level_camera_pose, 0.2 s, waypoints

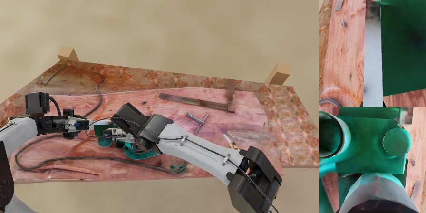R -68 765 315, -17 88 44, -4 -45 89, 54. L -252 817 370, 74 59 31, 1 45 -89, 12. Camera 893, 0 88 47, 100 0 0
R483691329483588544496455589054 L437704342574559531501545411012

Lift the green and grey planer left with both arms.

R482688328479587546498453588036 L437704342578554532503548412001
